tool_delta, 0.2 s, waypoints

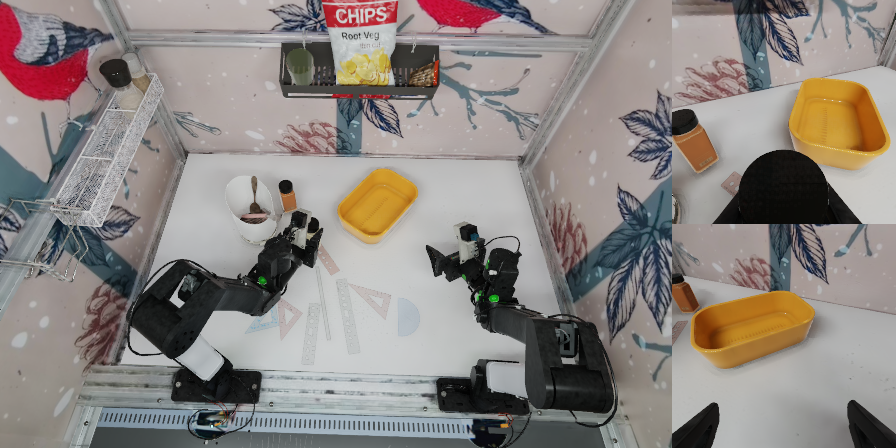R 271 841 502, -41 27 87, 91 3 42, 89. L -68 829 537, 42 22 88, 90 1 -43, 41. Camera 969, -1 83 55, 100 1 0

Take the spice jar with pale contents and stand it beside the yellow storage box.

R512463511528498489500 L532528496467508506459
